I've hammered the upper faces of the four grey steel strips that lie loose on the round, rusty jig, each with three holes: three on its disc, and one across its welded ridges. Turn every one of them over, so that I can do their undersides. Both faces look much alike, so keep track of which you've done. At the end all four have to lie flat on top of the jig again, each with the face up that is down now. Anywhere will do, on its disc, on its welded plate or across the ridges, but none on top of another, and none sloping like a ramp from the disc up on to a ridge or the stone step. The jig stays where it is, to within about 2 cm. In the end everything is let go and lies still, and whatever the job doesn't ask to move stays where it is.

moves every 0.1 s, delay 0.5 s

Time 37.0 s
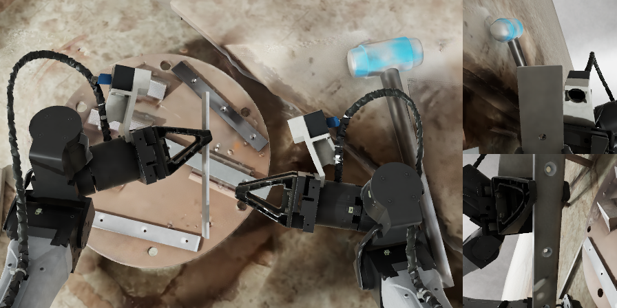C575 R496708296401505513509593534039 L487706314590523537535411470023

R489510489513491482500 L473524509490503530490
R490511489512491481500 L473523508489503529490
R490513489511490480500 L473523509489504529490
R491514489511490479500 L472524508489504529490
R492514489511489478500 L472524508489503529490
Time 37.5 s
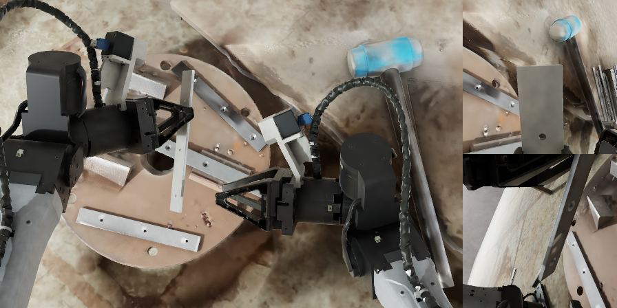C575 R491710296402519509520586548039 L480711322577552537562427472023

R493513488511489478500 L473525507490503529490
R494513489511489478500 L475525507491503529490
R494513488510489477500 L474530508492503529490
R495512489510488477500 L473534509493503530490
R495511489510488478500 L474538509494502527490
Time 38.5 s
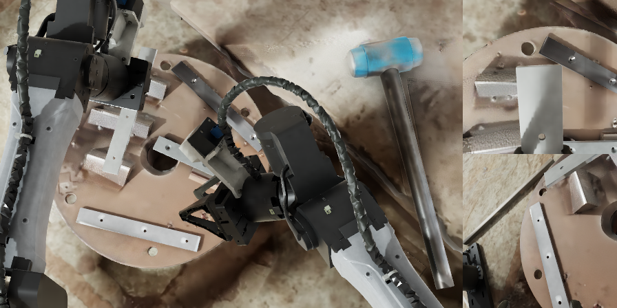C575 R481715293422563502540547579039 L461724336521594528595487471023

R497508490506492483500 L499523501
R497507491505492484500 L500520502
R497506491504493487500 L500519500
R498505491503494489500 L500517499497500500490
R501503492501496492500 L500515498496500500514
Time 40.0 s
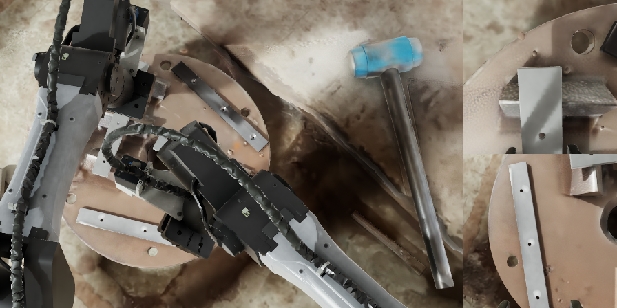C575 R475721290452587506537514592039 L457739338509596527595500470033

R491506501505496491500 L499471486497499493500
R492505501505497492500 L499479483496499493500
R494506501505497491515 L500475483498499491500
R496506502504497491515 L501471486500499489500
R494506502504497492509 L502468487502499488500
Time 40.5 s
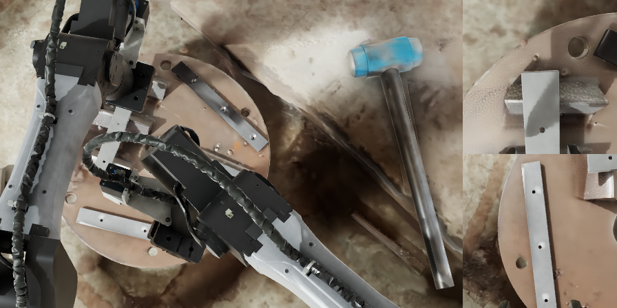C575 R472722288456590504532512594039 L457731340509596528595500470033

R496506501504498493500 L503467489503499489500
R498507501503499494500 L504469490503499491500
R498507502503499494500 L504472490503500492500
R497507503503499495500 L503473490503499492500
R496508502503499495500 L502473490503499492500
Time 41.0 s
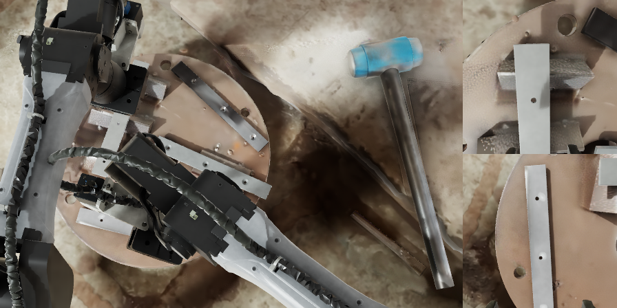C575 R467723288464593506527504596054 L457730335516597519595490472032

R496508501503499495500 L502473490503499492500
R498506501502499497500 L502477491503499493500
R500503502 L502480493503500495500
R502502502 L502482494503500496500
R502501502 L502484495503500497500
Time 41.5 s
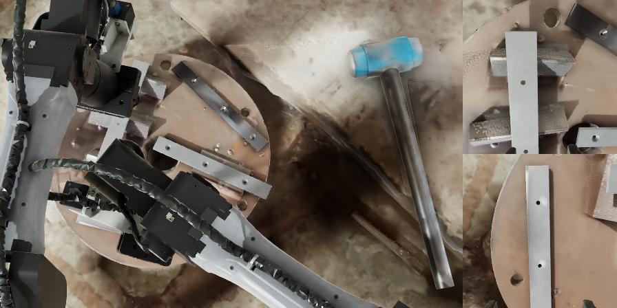C575 R465725288470595508525500597055 L457726332523596519595483473032

R502501502 L502484495503500497500
R501501502 L501484495503500497500
R501501502 L501486496503500498500
R501501502 L500491497
R501501501 L500497498
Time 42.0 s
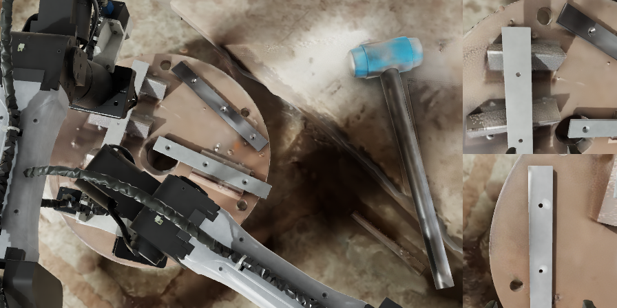C575 R464727288472596509523498597055 L457724331526595519594479473032

L500502500
L500503500
L500503501
L500503501
L500503501
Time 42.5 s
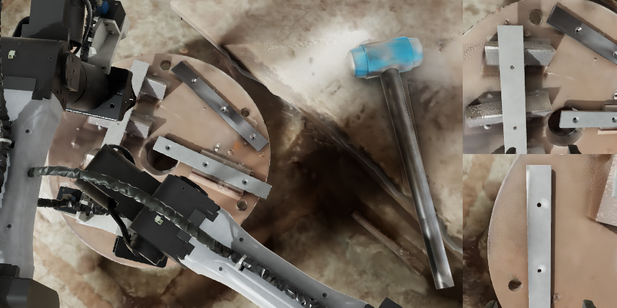C575 R464727288473596509523497597055 L457719330528593522594478473032

L500503501
L500503501
L500503501
L500503501
R500514501498500496500 L500503501
R500527502496500493500 L500503501
R500534502495500492500 L500503501
R501532501495500492500 L500503501
R501521501497500495500 L500503501
R500514500498500496500 L500502500
R500510500498500497500
R500510500498500497500
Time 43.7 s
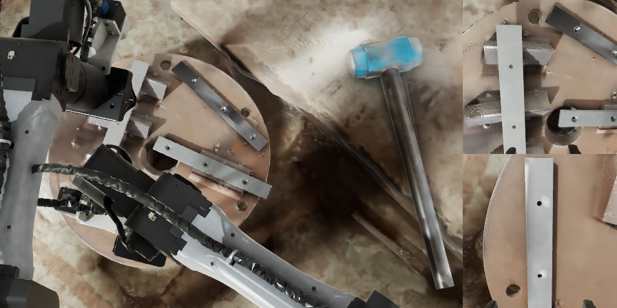C575 R464732288477597507523499597055 L458719329529593522594478473032

R500507501
R500508500
R500508500
R500509500499500498500
R500509500
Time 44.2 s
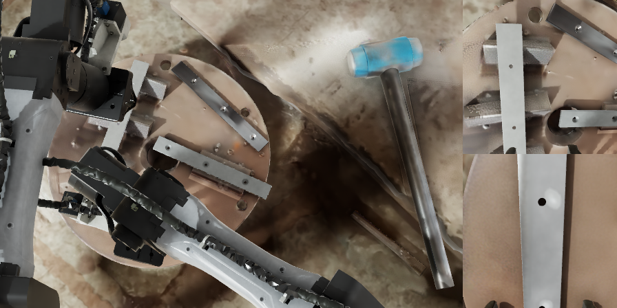C575 R464741288485599502523502597055 L458720329529594521594477473032

R500509500
R501509500499500498460
R501509500499500498460
R501509499498500499463
R502509498498500498478
R502509498498500498478
R502509498498500498478
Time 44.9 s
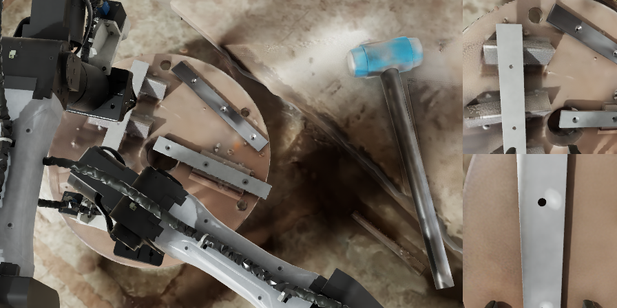C575 R464741289485599502523501597038 L458720329529593521594477473032

R501494498498500499490 L501498500500498498534
R501479498499500500490 L502496500500496496534
R501471498 L503495499501496494519
R505459497498503507490 L506491498502493490500
R509448496496506514490 L508486498503490486500
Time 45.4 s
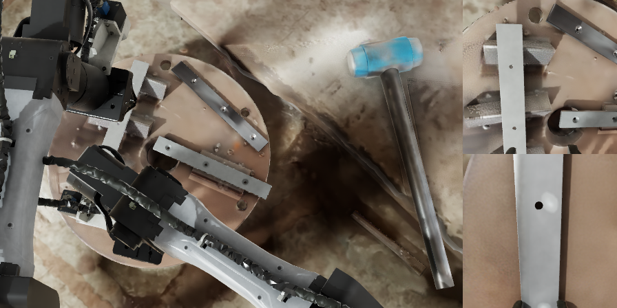C575 R464741289485599502523501597022 L458720329529593521594477473032

R515442494493509520490 L510478498505487482500
R519434492491512525490 L512471499508485478500
R519436489490512527490 L513469499509485475500
R515443487489512528490 L515470500509485473500
R512455488488512529490 L516470501510486472500
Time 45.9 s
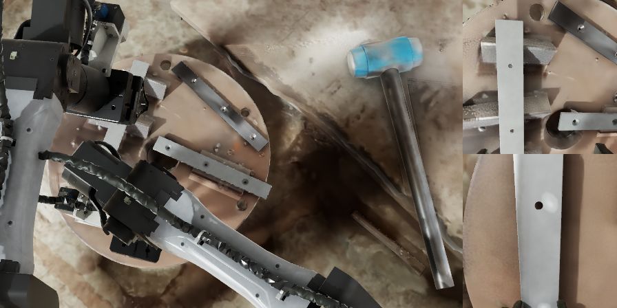C575 R464738289485599499524505597022 L458723329532593520594473478066

R510461490488512530490 L517470501510486471500
R508465493489512531490 L517468499512488471500
R505464496490511532490 L518465498513489470500
R502464498491511533490 L518464496514491469500
R501464500492511533490 L518462496515493469500
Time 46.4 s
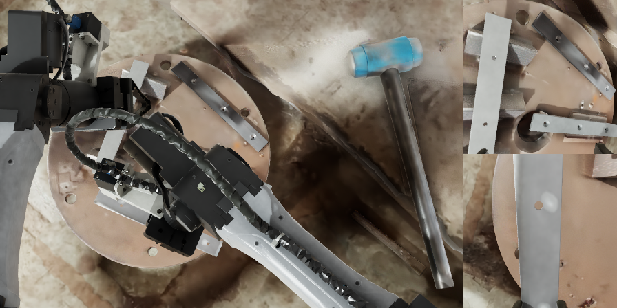C575 R475724287462592492538524589022 L461719326548582531587451494066

R502465500493511533490 L516461496515495469500
R502464500493511534490 L516460496516498469500
R502463501494511534490 L515459494516501470500
R502462502495510534490 L514459492516504471500
R501462504496510534490 L514458489516507473500
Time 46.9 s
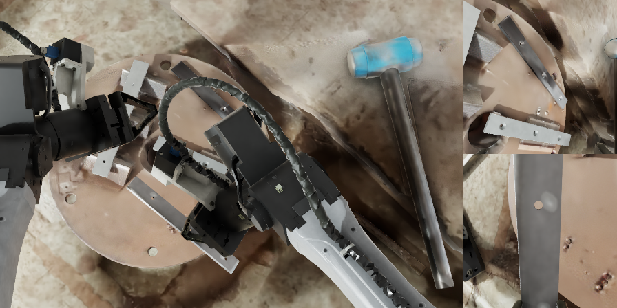C575 R482723287440579487545547576022 L465716322563564544570429503066

R502461506496510534490 L514458486516510475500
R501459508496510533490 L515459483516512478500
R501456510497509533490 L515460479516514480500
R502451512497509532490 L517462476515516483500
R505447512498508532490 L519463473515517486500
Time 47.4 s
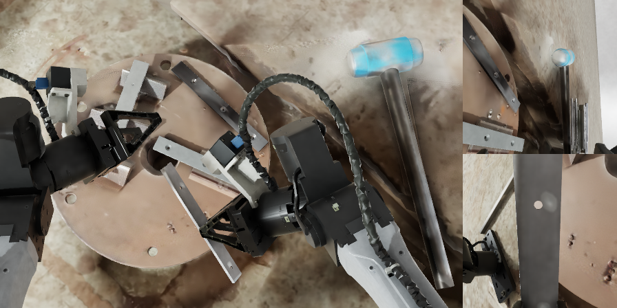C575 R488723287416554493542573555022 L470711317578532553539408499066

R508442512497508530490 L523466473514517489500
R511439511498508529490 L527471473513517491500
R512441509500507527490 L531478475510516492500
R512446506501505525490 L532484478509513494500
R508455502504502518490 L531491485507509496500
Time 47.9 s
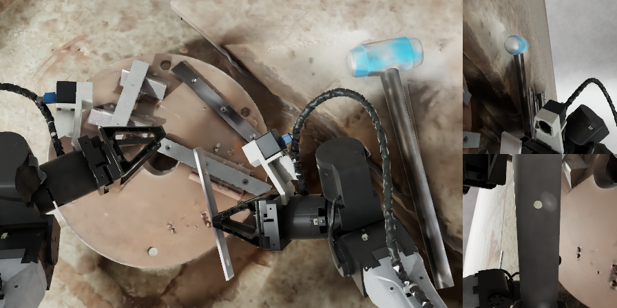C575 R491722291404527505527591532022 L475705311589507545514402488066

R504461498508500512490 L527496491507505497500
R502464494512499508490 L522500498505501498500
R502470494512499506490 L516502502504498498500
R502475494511499504490 L510498503504497499500
R502478494511499503490 L508497504505497499500
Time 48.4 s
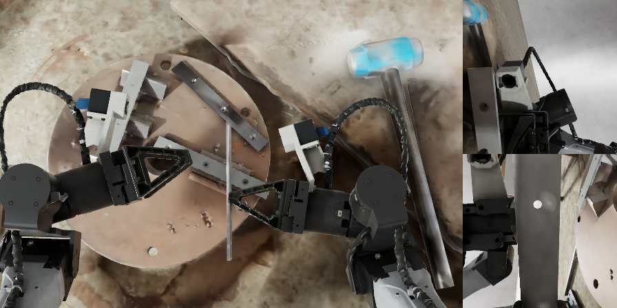C575 R496715296401503517506599513022 L487701302596496528502402479066

R502481495510499503490 L507497503505498499500
R502485496508500502490 L508499503505498499500
R501492498505500501490 L509499502505499500500
R500497500 L508499502505498500500
L508498502505499500500
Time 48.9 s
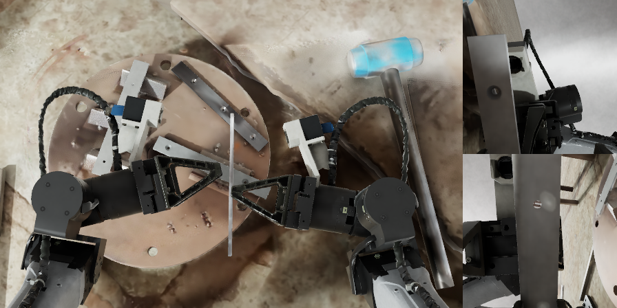C575 R496709296401498516500599517022 L494703301596495526500402479066

R500502501 L507499502504498499500
R500502501 L504498502504499499500
R500502501 L502495501505499499500
R500502501 L501493501505499499500
R500502501 L500493501505499499500
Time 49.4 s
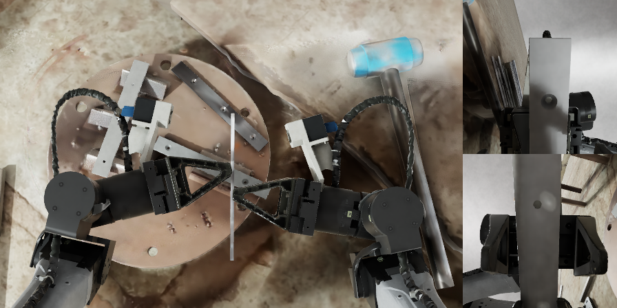C575 R496705294401495515498597524022 L497705301596495526500402479066

R500502501 L501493501505499499500
R500502501 L501495500504499500500
R500502501 L501496500
R500502501 L500497500
L500498500
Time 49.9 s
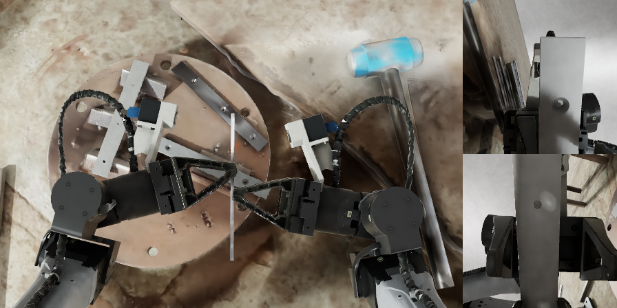C575 R496705294401495515498597525022 L498706301596494526500402479066

L500498500
L500498500
L500498500
L500498500
L500498500
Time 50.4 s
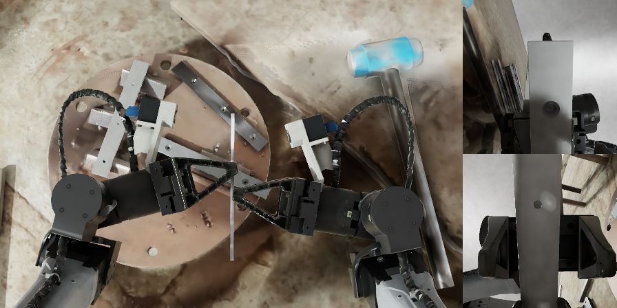C575 R496705294401495515499597525022 L498705301596493527500403476066

L500498500
hold
hold
hold
L500498500500500500460
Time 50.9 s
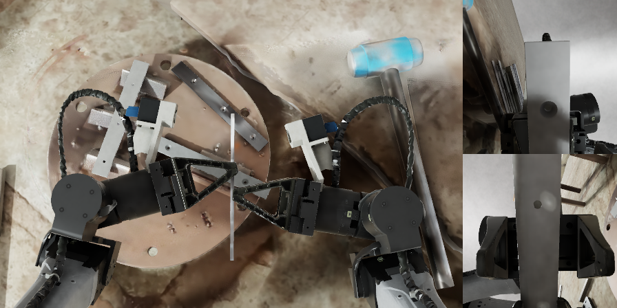C575 R496705294401495515499597524022 L498705301596493527500403475066

L500498500500500500460
L500498500501500499460
L500499500501500499474
L500500500500500500479
L500500500500500500479
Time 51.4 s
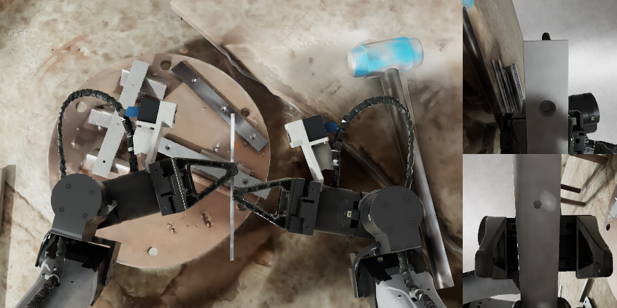C575 R496705295401495515499597524022 L498705301596494527500403476057

L500500500500500500479
R500499500500500500517
R500499500500500500517
R500499500500500500515
hold
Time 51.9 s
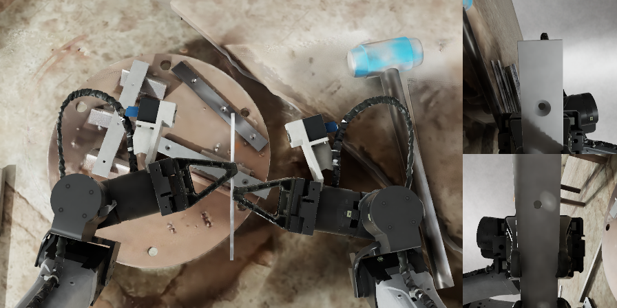C575 R496705295401495515499597524022 L498704301596494527500403476022

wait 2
R504500500 L496500500
R509499500 L491500500
R512501502501501499500 L490502500503501504490
R512503501501501497500 L490503498505502509490
R510505502502502495500 L493506496510503515490
R508506503503504494500 L496507494514505519490
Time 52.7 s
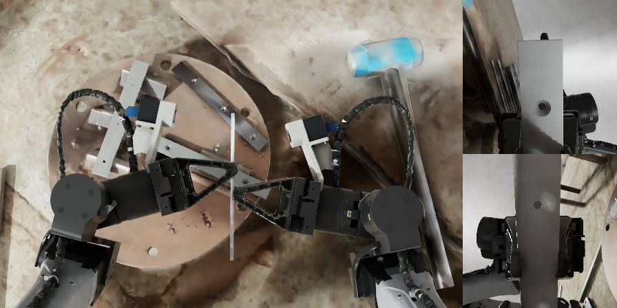C575 R496705295401495515499597524038 L498704301596494527500403476022

R507507506504505492500 L497512492514506523490
R506507510504506490500 L496520491512507525490
R506507515505507489500 L494522488510508526490
R505509516505508487500 L492523486509508527490
R505512516504508486500 L489521484507508528490
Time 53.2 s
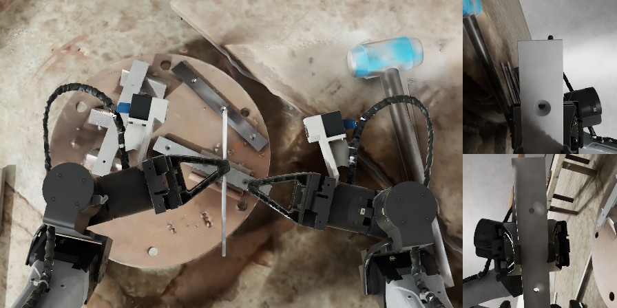C575 R501707298402498522504597525038 L495704302596500528510406466022

R506513516503507485500 L486519482507509528490
R505511516504506485500 L484518480506510528490
R505511516504505484500 L483519479504511528490
R503512516503504484500 L482522480503511528490
R502514517502503483500 L481522480502512528490
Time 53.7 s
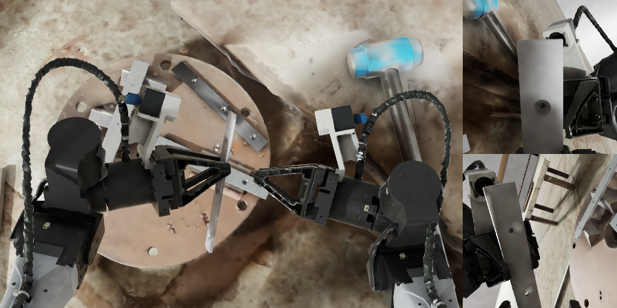C575 R504709303405509531518594530038 L494706302594525524534421448022

R499515517501502482500 L481522480501513527490
R496515515501500481500 L482520481501514527490
R491513513501498481500 L484520482501515526490
R489512511501497480500 L485520483501516526490
R489512511501496479500 L483519485501517525490
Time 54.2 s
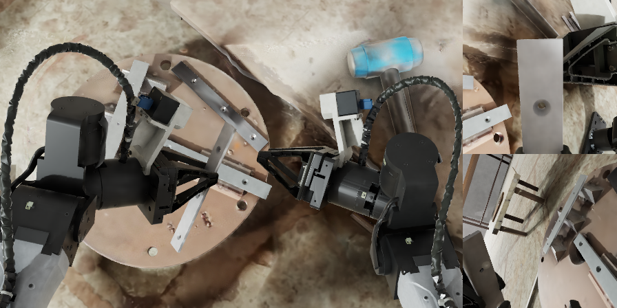C575 R506710310411522539536587533038 L489707300585549521550442435022

R489512510500495478500 L481519486500518525490
R489512509500494476500 L479520487500519524490
R489513508499493475500 L478522487500520523490
R489514506499492474500 L476528488500521522490
R491515505499491473500 L475533490501522521490
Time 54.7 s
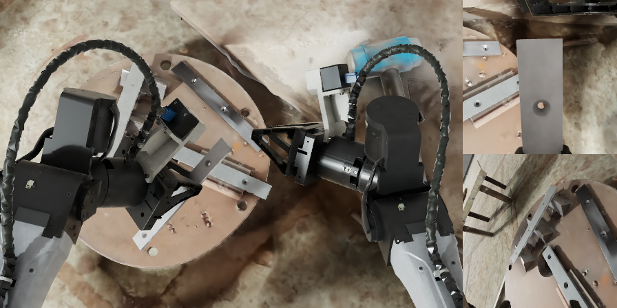C575 R505712317418540542555576535038 L483712299567572516554467423022

R492516503499490473500 L475538492501523520490
R493516503498489472500 L476542492501524519490
R494515502498488472500 L476546491499521517490
R494515502498487472500 L477546493499519514490
R495515499498487473500 L483541493498513509490
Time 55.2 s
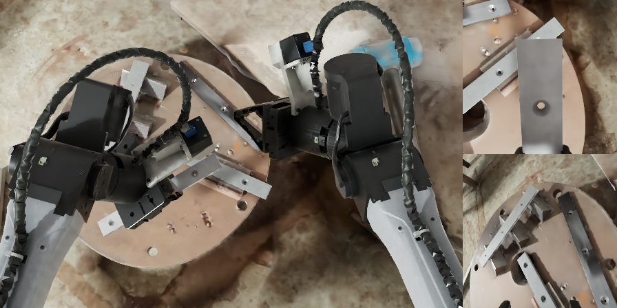C575 R500713325431562538573554543038 L475719299545589510541490409022

R496516499498487473500 L490537492497508505490
R497516498498487474500 L493531492496504502490
R497515499499487475500 L495526492495501501490
R498515498499487477500 L496521492494500500490
R498514498498488479500 L497519491494500500490
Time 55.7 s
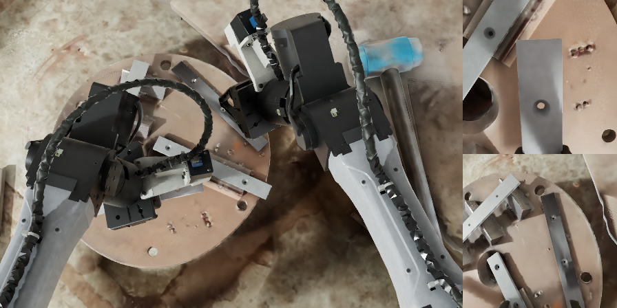C575 R496714331450580533579528554038 L467732299528596506518501402022

R498513497498490482500 L497517489494500500490
R498513497498491485500 L497516488493500500490
R499512493497494489500 L497513488493500500514
R499510492496496493500 L497511487492500500510
R499508492496498496500 L497511486492499500508
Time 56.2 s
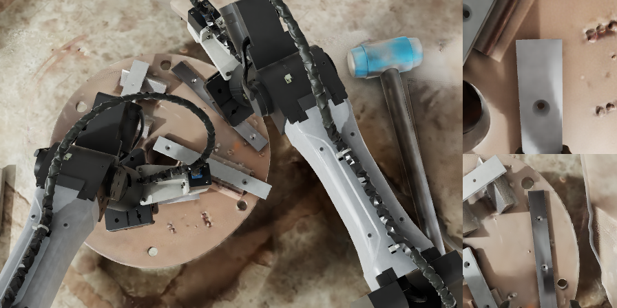C575 R493716335467590530576506565038 L466739300527596507515503401022

R498507492496498498500 L497511485492499500500
R496507493496498498500 L497511485492499500500
R496507493496498499500 L497509486492499500500
R496506494497499499500 L499506489493500500500
R498509495497499499500 L500491490494500500500
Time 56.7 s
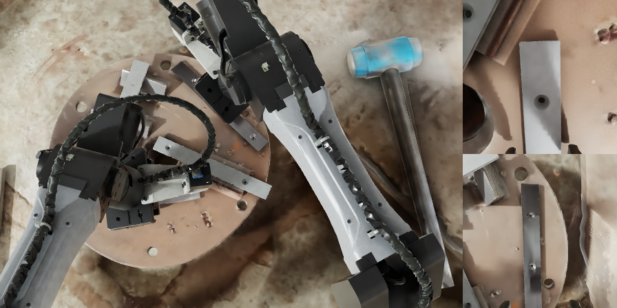C575 R493717336477593529571495570038 L467741302527596509515506401032

R499510496497500499500 L501479490495501500500
R501511498 L502470492496501500500
R501515498496500498517 L502465494
R500517499496500498517 L501467494
R500518499496500498509 L500471493
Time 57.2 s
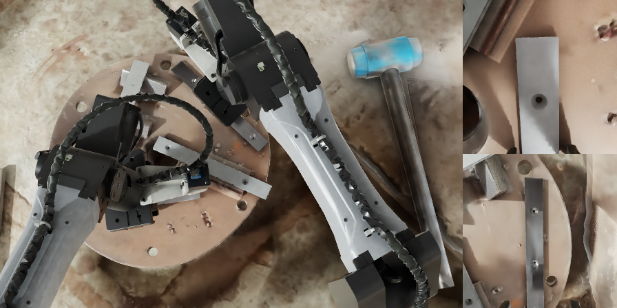C575 R492718335478594527570496571038 L466742301527596507515503401031

R500515499496500498500 L501471494503501499500
R500512499497500499500 L501471497505501498500
R500511499497500499500 L501474498506501498500
R500510500 L501476497506501498500
R499509500498500499500 L501477498506501498500
